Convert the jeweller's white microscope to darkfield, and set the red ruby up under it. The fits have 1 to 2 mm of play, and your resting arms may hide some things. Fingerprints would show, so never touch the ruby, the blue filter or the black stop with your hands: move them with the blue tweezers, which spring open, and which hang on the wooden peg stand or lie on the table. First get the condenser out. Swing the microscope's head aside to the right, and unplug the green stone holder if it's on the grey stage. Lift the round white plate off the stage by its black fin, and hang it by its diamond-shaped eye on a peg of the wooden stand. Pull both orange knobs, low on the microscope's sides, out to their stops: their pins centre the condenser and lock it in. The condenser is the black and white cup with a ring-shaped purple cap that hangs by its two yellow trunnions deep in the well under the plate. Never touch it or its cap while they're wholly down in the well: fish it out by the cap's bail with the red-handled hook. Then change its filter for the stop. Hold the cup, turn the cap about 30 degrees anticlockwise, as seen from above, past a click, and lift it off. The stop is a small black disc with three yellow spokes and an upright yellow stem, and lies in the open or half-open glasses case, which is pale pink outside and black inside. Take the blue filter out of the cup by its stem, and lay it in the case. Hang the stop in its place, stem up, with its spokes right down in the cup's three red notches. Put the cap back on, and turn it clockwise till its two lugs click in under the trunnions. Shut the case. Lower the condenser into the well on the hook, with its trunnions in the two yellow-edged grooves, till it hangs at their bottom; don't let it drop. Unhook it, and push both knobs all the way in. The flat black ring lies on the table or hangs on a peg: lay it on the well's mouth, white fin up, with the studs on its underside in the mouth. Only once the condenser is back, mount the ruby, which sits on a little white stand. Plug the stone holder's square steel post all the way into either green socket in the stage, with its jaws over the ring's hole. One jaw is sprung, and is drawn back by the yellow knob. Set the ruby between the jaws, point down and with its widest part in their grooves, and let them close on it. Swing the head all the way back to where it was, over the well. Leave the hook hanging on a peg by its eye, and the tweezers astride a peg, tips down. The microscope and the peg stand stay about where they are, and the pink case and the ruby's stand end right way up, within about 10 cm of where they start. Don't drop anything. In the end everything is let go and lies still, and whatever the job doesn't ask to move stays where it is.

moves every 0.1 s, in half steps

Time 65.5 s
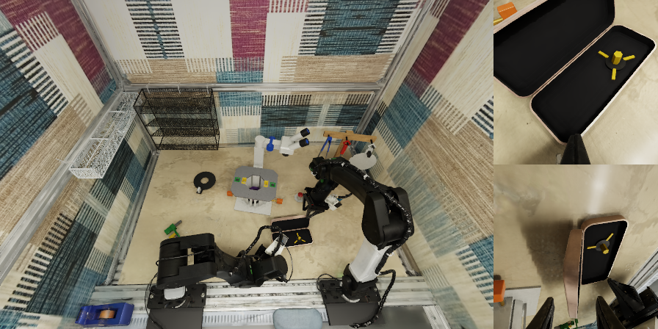C551 R559697346469591473512476404038 L530713318547560565577508437000

L524430513507492472500
L525438515507492472500
L524442517507492474500
L527442518507492472500
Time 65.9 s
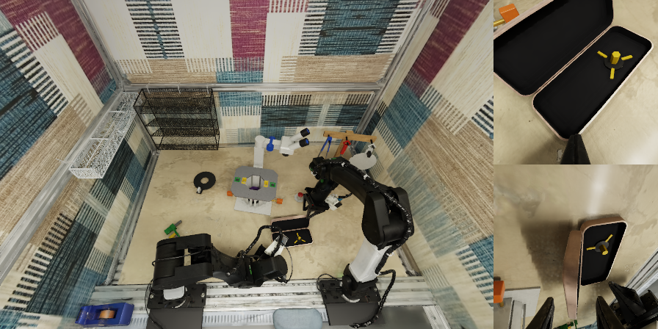C551 R559697346469591473513476404038 L530713318547561564577508436000

L528440520508492471500
L529440519508492471500
L528442520508492471500
L524450517506494477500
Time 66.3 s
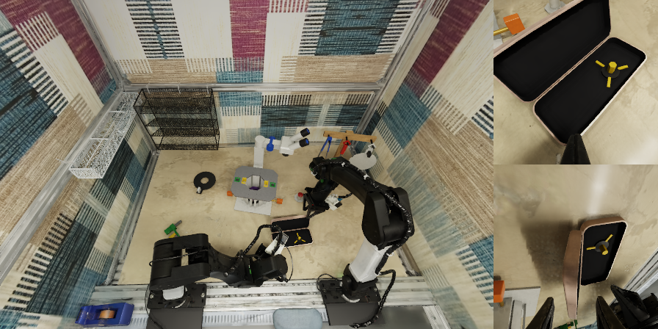C551 R559697346469591474513476404038 L531709318549558565578505437000

L520462515506494481500
L516474510505496487500
L512484507503498492500
L511490504
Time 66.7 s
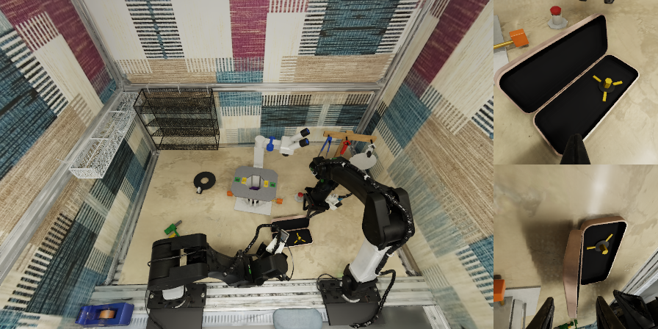C551 R559696346469591474513477404038 L533706319551553567579501439000

L507496501
L503498501
L500504500
L498504501
L500504500
L499504498
L499504498
L499506498
L499506498
L499506498
L499506498
L499506498
L499506498
R509496509506494495500 L479486512500506500514
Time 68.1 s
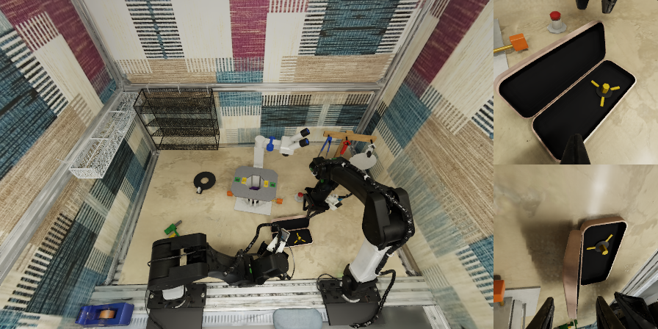C551 R559697346469591474513477404038 L534705320552552568579500439002

R517490516513490489500 L461466526500510500510
R523486524519486484500 L444448536502516499506
R519484526520486486500 L457456521502516499500
R520480532523484484500 L458464514502522504509
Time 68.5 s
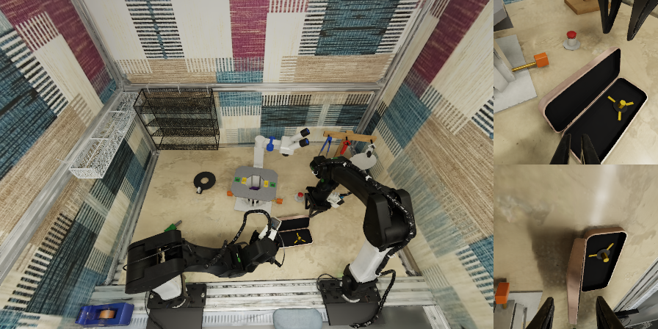C551 R562696347475594477515481403038 L527695327555549568578497438013

R523478538524482481500 L452474512499524507509
R525478541528478480500 L438470519499526507506
R519480535523482484500 L454476511501522506500
R521480534523482484500 L460480504501526506511
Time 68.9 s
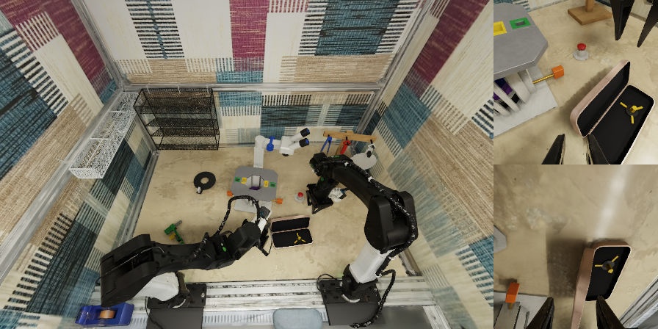C551 R565694350484598484521488403038 L519688333559548565575498434023

R524478540524480481500 L457484503498530510510
R526476545528478480500 L444472514497530508505
R519478540525482483500 L460478504498524505500
R520476541527482482500 L468476498500530504511
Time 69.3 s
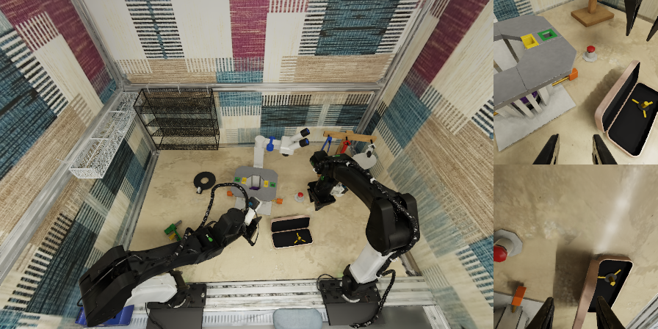C551 R569693354493599492528494404038 L510683338562550561571499429032

R521474543529480482500 L470470501500532504511
R525474548530478479500 L456450519501532502505
R520478541525482483500 L478450509503528496500
R523478542526482481500 L482454504503534496510
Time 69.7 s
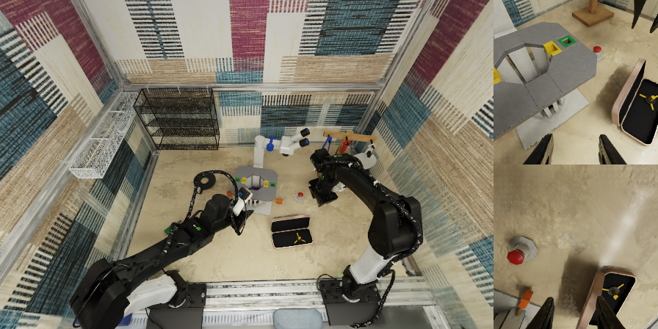C551 R572691357500600501535501406038 L502678344565551556566500425042

R524476544528480480500 L476462505502540499510
R527474547531478476500 L461454521504542498506
R530474548532478475500 L462450527505548496511
R533478549532476473500 L468460522503554496511
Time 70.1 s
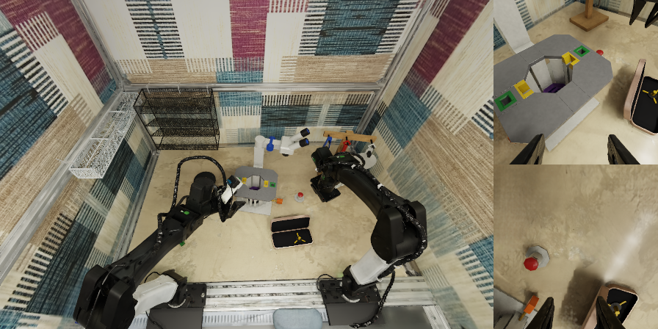C551 R575688361508599513543508410038 L492671353570551550557501418058

R532480547530478474500 L472474516501556497505
R532478551531478472500 L477476518500558496510
R533474553533478473500 L482476522501560493510
R531472554533478473500 L484478526501556493505
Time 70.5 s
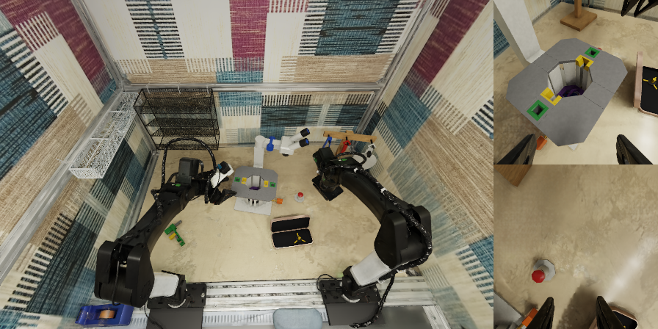C551 R579686365516596524553512416038 L485667363577552536541502409070

R531470554533478473500 L486482527500554491511
R532468556535478472500 L490486529499552489511
R533468558536478474500 L490486534497550488506
R525472550530484479500 L495492509497540488500
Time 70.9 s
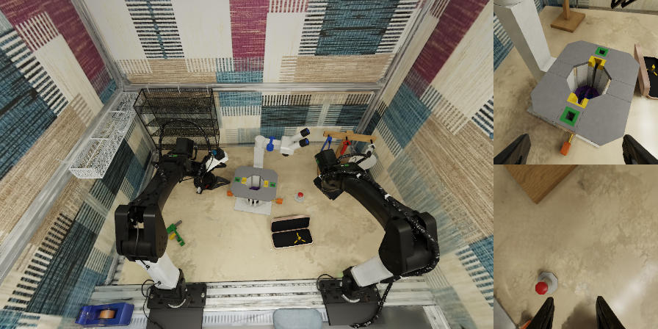C551 R582685368522590537564515425038 L480665376582553521522504403080

R530464557535482476500 L506494479494528487500
R536460565540480472500 L513494458491520486500
R545456569544476467500 L515488466493514486500
R547446577550474465500 L515486475496510487500
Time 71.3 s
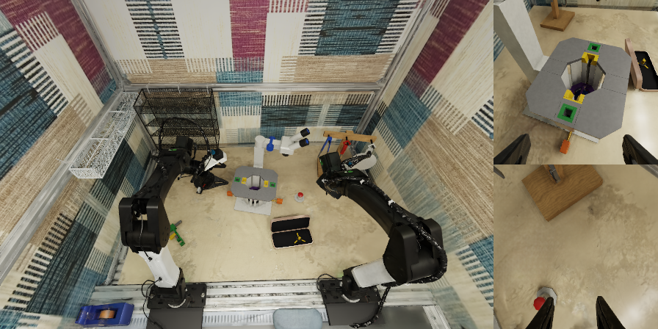C551 R587684373526583549573516434038 L480666374584553514515503401080

R545440583553472463500 L515486480496508487500
R543436584555472462500 L513488485497506488500
R542430586556470464500 L510492488496504491500
R540424587558470463500 L505496493497502495500
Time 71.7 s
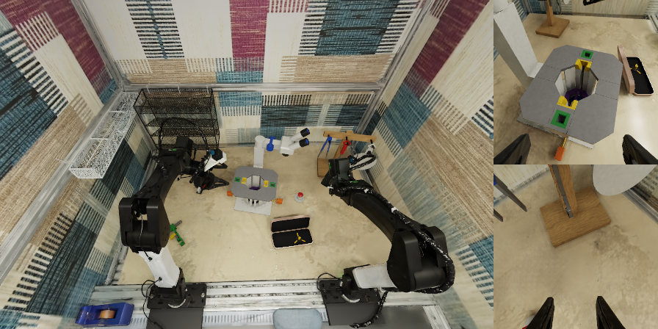C551 R594682379529569566584514448038 L481665372586549512513501401080

R538418586560470464500 L503498496
R530414585561466466500
R516418570550474475500
R513416567550474475500
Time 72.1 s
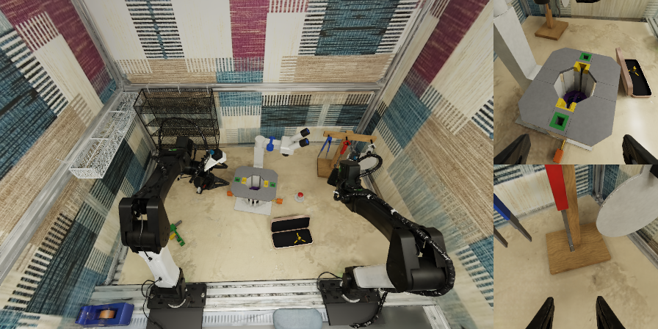C551 R600679386529554579592509461038 L481664372587548511512500401080

R509418564548474479500
R515432557545476478500
R510442548537482484500
R504448545533484486500
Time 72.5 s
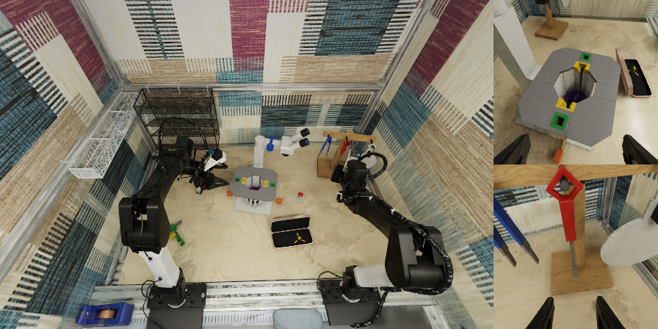C551 R602675391525541588595506471038 L481664372587548511512500401080

R502450541531484487500
R508452539531486487500
R509454538531488487500
R507454537531488487500
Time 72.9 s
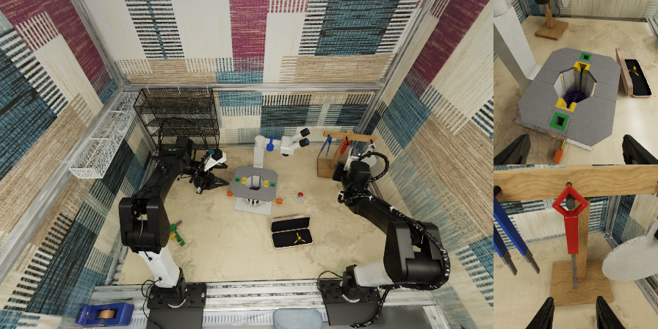C551 R604673394522535591597503476038 L481664372587548511512500401080

R509452536531488487500
R506454530528490489500
R503456525522492491500
R499458521522494494500
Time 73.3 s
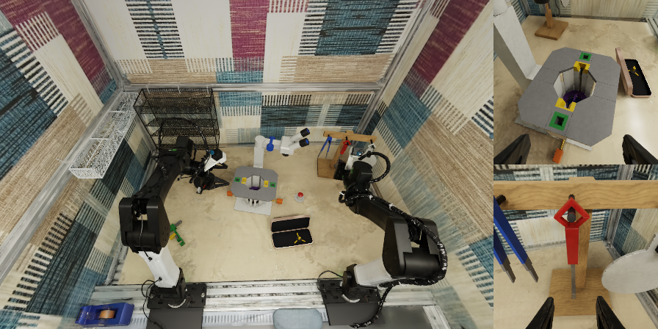C551 R605672396519530593598501480038 L481664372587548511512500401080

R498462519520496495500
R502464517518498496500
R502466517518498496500
R503470514516498497500
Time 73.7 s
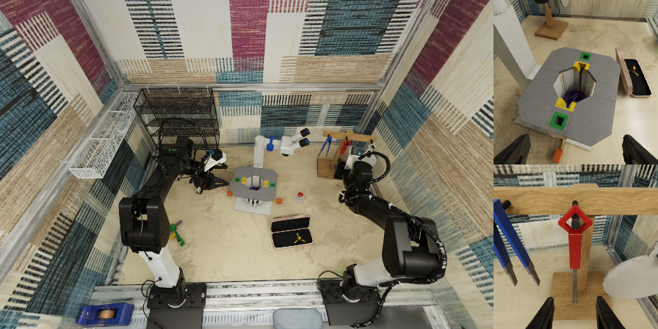C551 R605671397519527594598500481038 L481664372587548511512500401080

R502470513515498499500
R502474508511500499500
R501478506509500500500
R500486504
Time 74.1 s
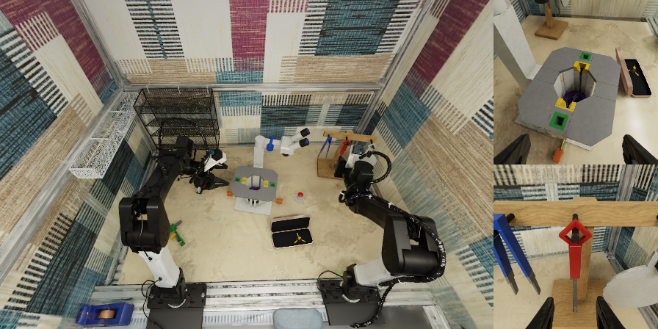C551 R605668398518522596598500481038 L481664372587548511512500401080

R499492503
R499496503
hold
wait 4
R503502521
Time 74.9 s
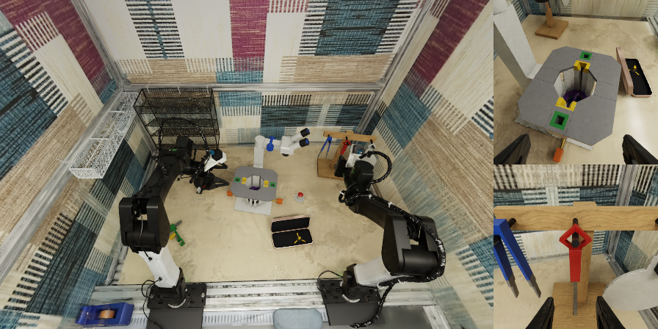C551 R605667398518521596598500481038 L481665372587549511513500401080

R508508539
R510512548
R510512544
R510502533
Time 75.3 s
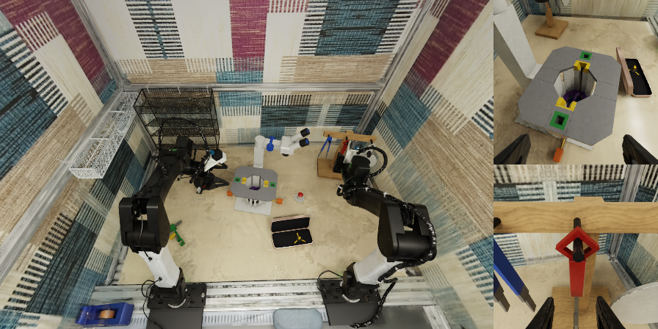C551 R606671406518523595598500481038 L481665372587549511513500401080

R508496530
R508494525
R508494521
R508496516
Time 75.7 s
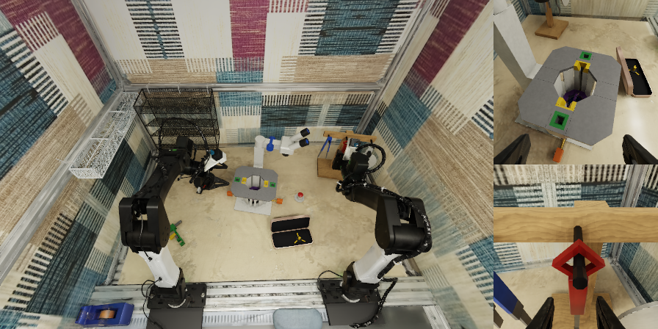C551 R607671410518523596598500481038 L481665372587549511513500401080

R507498514
R506498517
R506500517
R506498513
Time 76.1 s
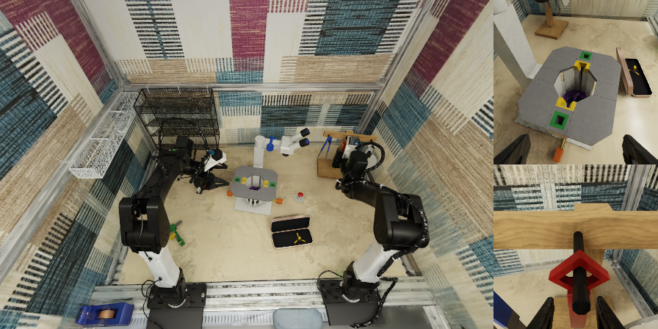C551 R607671412518523596598500481038 L481665372587549511513500401080

R505498506
R504496503
R503496501502500499491
R503496501502500499491
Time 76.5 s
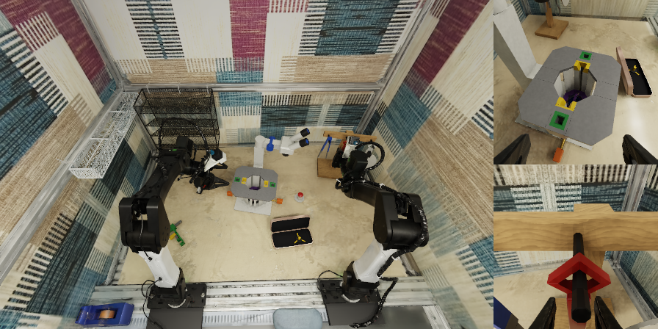C551 R607671413518522596598500481032 L481665372587549511513500401080

R503496501502500499482
R503498501502500499482
R503498501500500500484
R503500501500500500491
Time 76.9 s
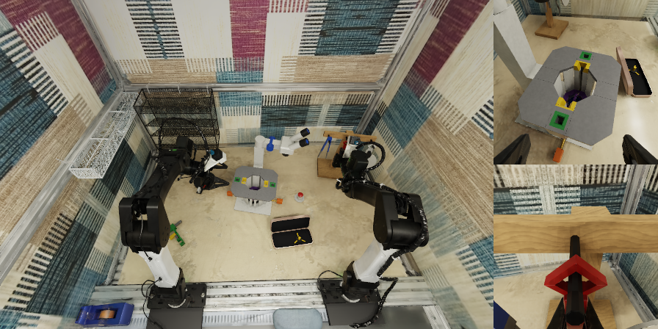C551 R608671413518522596598501481014 L481665372587549511513500401080

R500500500500500500493
R500502500500500500494
R500500500500500500494
hold
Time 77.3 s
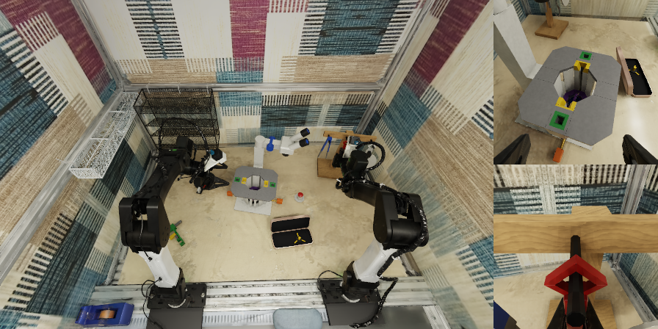C551 R608671413518522596598501481014 L481665372587549511513500401080

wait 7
R499496494
R499490489
R497488475
R493486463
R489484445
R484484435
R466478430
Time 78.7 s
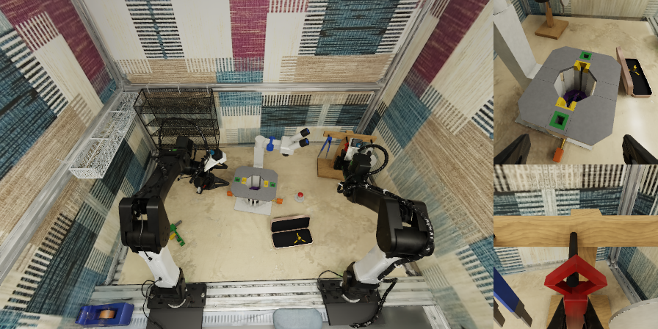C551 R607668407518520596598501481014 L481665372587549511513500401080

R451478426
R454486442
R453488445494502501490
R455492444492506502490
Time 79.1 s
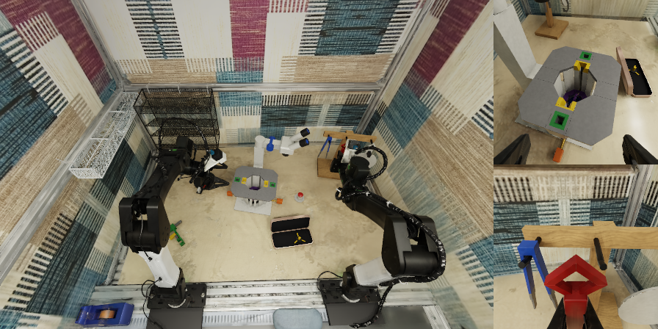C551 R598662400515518597599500484014 L481665372587549511513500401080

R444494436490508503490
R438486432492506502490
R445486433492508502490
R451492432490512503490
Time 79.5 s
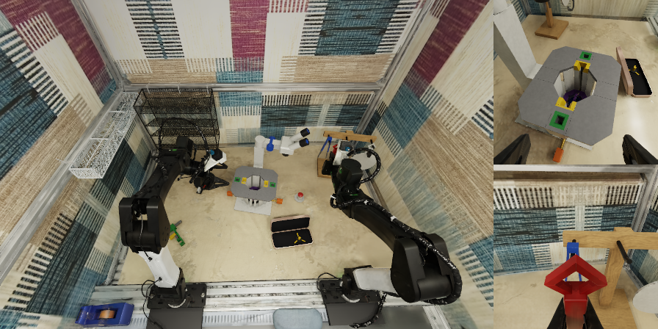C551 R585655392513517598599501487014 L481665372587549511513500401080

R473510449489512501490
R473510449489512501490
R467506447488512499490
R454496438489512501490
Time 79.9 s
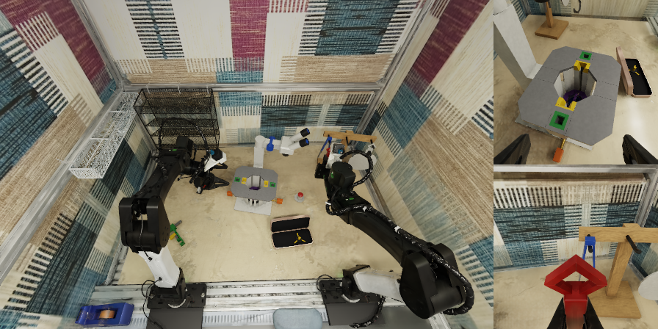C551 R576653386513519597599501486014 L481665372587549511513500401080

R469494450494510501490
R474488459496512500490
R467482465496514500490
R448474461498512501490
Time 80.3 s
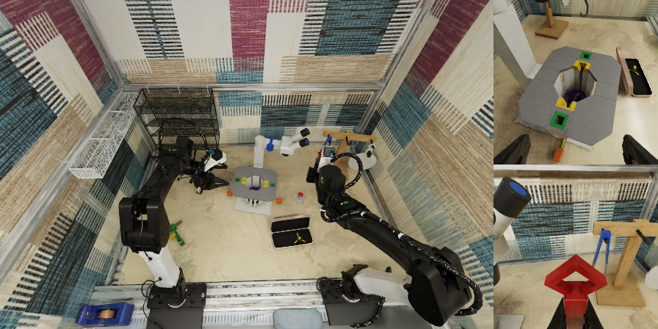C551 R567650380513521597599501487014 L481665372587549511513500401080

R437476466498510501490
R442488473496514500490
R441500480494514496490
R467508483494514496490
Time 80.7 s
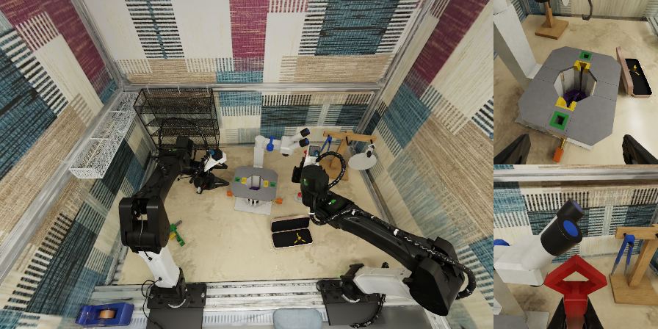C551 R553646377512520597599502488014 L481665372587549511513500401080

R467506483496514495490
R458500483496514497490
R437494484496512497490
R456500483496510497490
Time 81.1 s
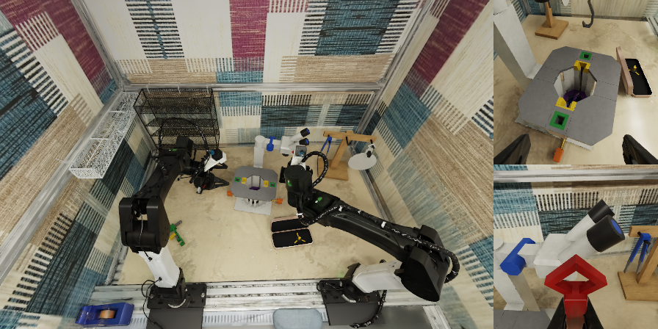C551 R541645376512520597599503487014 L481665372587549511513500401080

R463502484496512495490
R458502483496512495490
R438496483497512495490
R455504482496510493490
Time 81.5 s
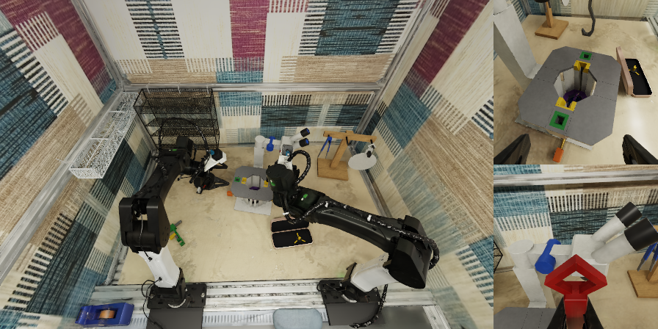C551 R530643375512520597599504487014 L481665372587549511513500401080

R462510485496510491490
R459510489496512491490
R443504492496512493490
R454508489496508493490
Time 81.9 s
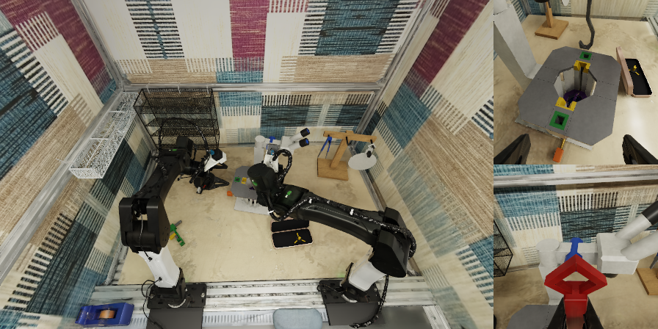C551 R519642375513521597599505486014 L481665372587549511513500401080

R470514488497510490490
R482512491497510490490
R479508493497510490490
R480510490497508490490
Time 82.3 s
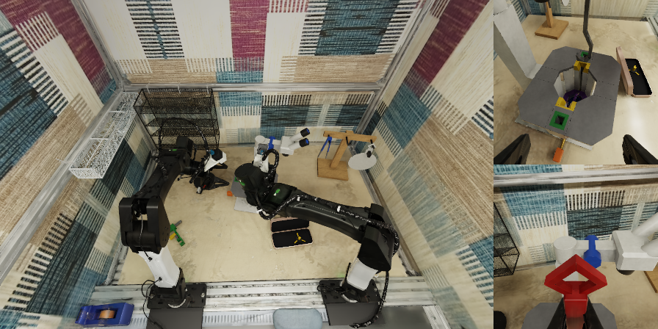C551 R513642376514521597599505485014 L481665372587549511513500401080

R486512489497508490490
R493512490498508487490
R496512491498508487490
R497510490499508489490
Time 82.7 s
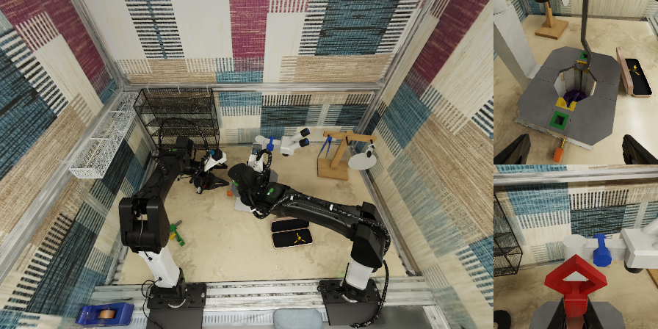C551 R509643376514521597599505485014 L481665372587549511513500401080

R495508489497508490490
R495508489497508490490
R501508488497506490490
R507512488498506487490
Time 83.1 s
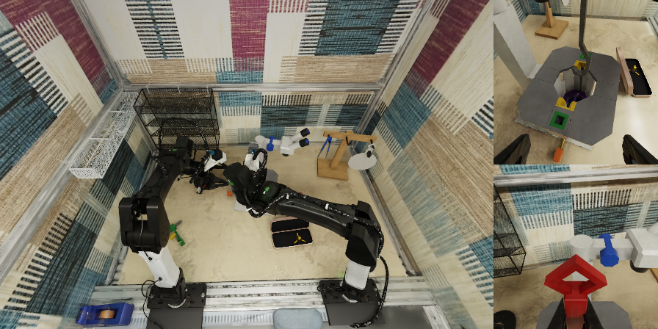C551 R506642376514521597599506484014 L481665372587549511513500401080

R512512488498506487490
R513512489498506487490
R513512489498506487490
R512512488498506487490
R511512490499506489490
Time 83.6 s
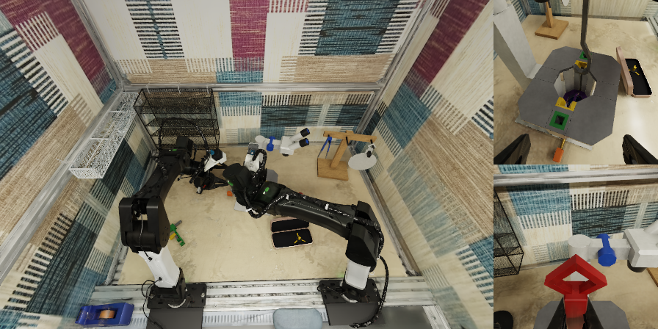C551 R507642375516521597599504483014 L481665372587549511513500401080

R509512491498504492490
R507512496499504494490
R506512499
R502510499
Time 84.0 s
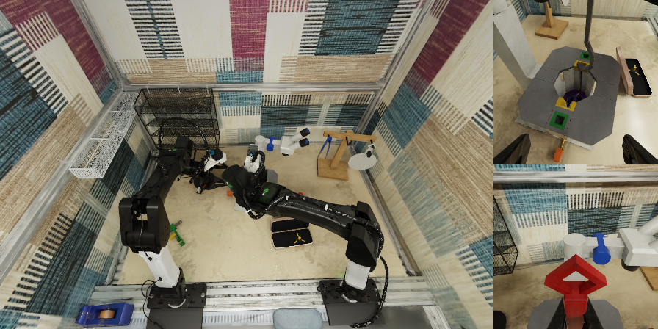C551 R508643375518521596598501481014 L481665372587549511513500401080

R500508500
hold
hold
hold
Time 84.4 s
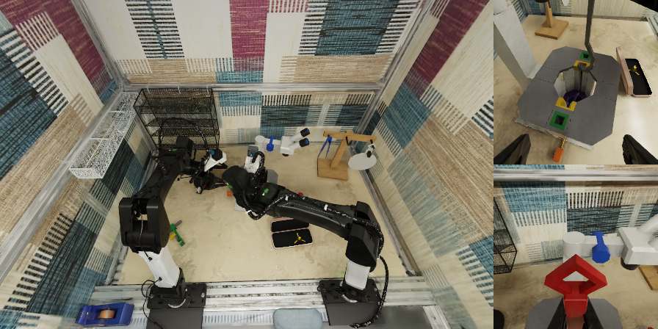C551 R508644375518521596598500481014 L481665372587549511513500401080

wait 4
R498512496
R497526495498500501490
R496542493
R495544494
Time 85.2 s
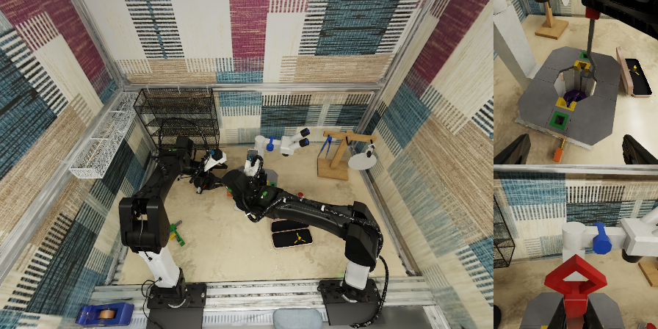C551 R508649374519522596598498481014 L481665372587549511513500401080

R496554495
R495556498501500506490
R496558500504500507490
R495552503504500509490
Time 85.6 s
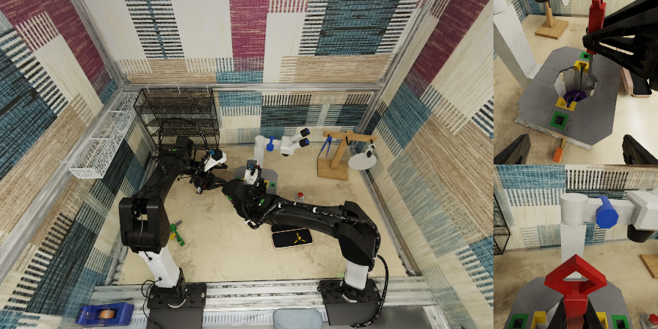C551 R508660373519523595598496481014 L481665372587549511513500401080

R495532503504500509490
R493524504504500509490
R493518504504500509490
R495516503504500509490
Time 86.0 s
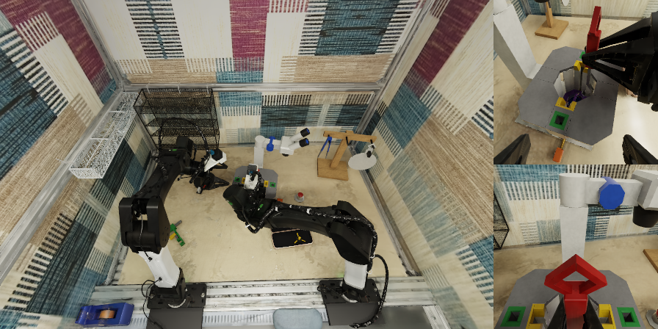C551 R508666373519523596598498481014 L481665372587549511513500401080

R495518503504500507490
R496514502503500505490
R496506502503500505490
R496506502
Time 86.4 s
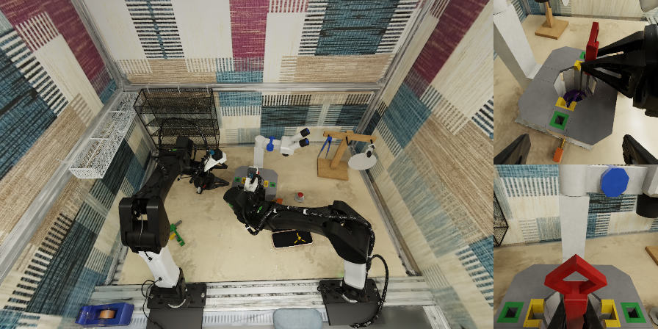C551 R508669373518523596598499481014 L481665372587549511513500401080

R497508504
R497508504
R497510504
R498508505
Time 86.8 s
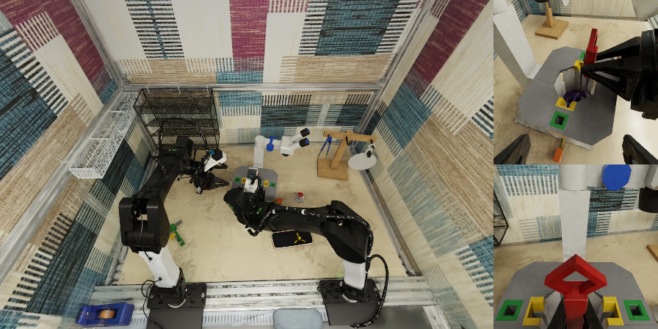C551 R508671373518522596598499481014 L481665372587549511513500401080

R499506507
R500504509
R500502509
R501500506
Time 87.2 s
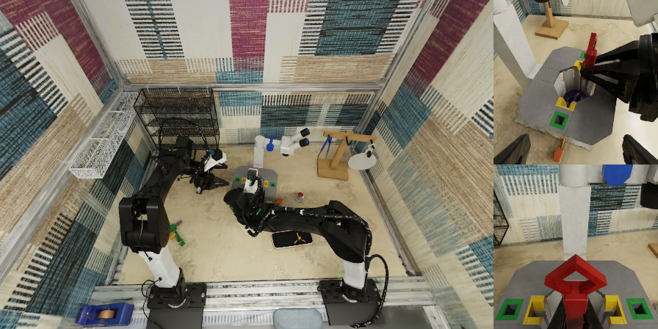C551 R507672373518522596598500481014 L481665372587549511513500401080

R500498504
R500498504
R501498506
R501498506
R500498504
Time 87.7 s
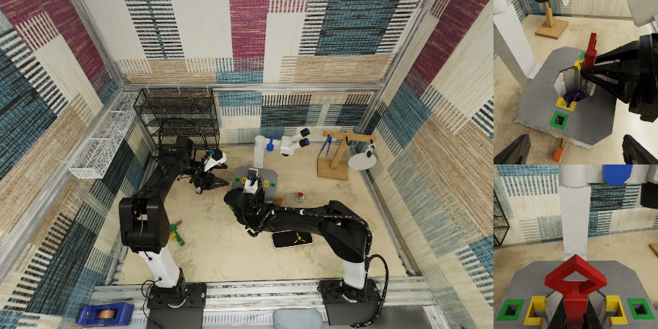C551 R507672373518522596598501481014 L481665372587549511513500401080

hold
hold
hold
hold
